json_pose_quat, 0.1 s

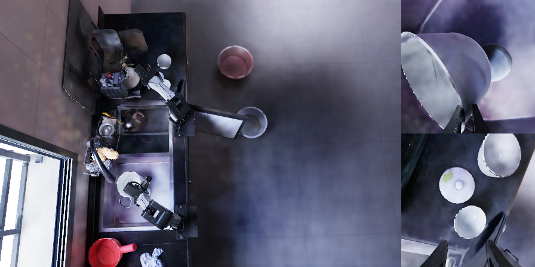R 127 -550 335, -11 -42 -90, -87 -39 29, 46. L 270 115 158, 28 -20 -94, -76 55 -34, 14. Camera -120 193 1983, -1 -23 -97, -100 3 0
{"right": {"position": [0.127, -0.550, 0.335], "rotation": [0.216, 0.830, -0.510, 0.063], "gripper": 0.046}, "left": {"position": [0.270, 0.115, 0.158], "rotation": [0.077, -0.450, 0.876, -0.156], "gripper": 0.014}}

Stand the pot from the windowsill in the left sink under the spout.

{"left": {"position": [0.270, 0.111, 0.156], "rotation": [0.088, -0.453, 0.872, -0.166], "gripper": 0.000}}
